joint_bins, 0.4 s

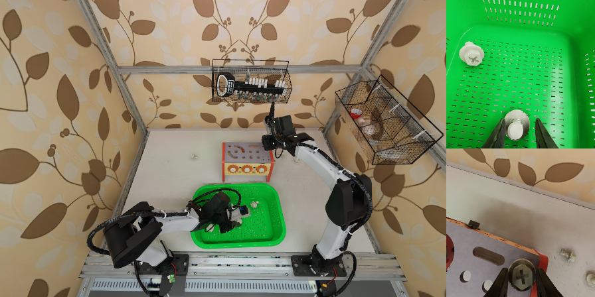R joints 20 105 93 -33 1 0, 486 -135 203, 67 23 -71, 33 -94 1, 31. L joints -52 84 30 5 20 21, 160 5 37, 10 -69 -72, -99 -16 2, 33. Camera -112 57 875, 63 2 -77, 1 -100 -1

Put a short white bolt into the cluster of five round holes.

128 128 128 128 129 128 0 128 128 128 129 127 128 92
